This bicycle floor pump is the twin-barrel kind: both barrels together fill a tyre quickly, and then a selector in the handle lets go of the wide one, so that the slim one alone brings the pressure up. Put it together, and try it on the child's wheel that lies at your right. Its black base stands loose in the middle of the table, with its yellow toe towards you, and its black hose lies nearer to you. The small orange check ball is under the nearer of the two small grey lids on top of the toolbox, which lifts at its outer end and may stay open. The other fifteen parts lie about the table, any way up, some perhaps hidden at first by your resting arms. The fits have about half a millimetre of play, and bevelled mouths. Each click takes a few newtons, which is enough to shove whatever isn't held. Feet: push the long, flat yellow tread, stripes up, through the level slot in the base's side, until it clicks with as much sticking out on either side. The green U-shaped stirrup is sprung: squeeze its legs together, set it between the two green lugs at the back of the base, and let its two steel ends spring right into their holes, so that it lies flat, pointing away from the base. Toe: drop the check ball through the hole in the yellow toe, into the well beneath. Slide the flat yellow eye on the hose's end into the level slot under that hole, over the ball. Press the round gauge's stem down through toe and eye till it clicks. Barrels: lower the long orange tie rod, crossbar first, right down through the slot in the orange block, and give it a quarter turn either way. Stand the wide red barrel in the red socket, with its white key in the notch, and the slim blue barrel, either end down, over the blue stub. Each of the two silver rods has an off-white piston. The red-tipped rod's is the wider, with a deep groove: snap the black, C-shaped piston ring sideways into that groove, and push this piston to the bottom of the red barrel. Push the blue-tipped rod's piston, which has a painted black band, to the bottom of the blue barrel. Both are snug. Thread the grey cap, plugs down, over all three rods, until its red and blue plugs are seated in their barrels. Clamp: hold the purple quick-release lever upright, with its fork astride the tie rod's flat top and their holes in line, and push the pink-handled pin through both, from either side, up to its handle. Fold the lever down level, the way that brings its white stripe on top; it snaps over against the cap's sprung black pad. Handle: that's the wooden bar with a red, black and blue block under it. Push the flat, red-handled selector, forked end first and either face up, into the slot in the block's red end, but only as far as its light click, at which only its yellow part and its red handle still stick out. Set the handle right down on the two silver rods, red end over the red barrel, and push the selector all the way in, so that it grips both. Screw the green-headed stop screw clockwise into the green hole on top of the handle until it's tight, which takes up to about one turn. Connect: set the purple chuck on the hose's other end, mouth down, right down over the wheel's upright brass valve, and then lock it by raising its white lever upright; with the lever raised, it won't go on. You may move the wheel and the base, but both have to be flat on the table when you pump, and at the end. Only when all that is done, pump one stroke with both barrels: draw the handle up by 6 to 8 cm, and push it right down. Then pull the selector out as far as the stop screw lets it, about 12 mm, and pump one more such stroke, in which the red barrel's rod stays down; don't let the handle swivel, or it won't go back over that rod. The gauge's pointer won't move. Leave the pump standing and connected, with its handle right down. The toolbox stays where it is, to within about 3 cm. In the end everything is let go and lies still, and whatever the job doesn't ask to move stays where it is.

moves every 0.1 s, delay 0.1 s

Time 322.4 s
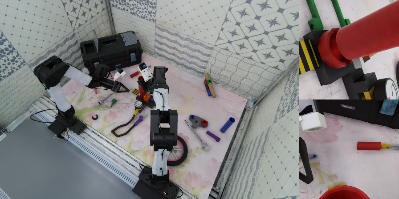C557 R489698414448553567579499562044 L467723413591540486525423441070

R500502500
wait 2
R500503500
R500506500
R500508500
R501511500
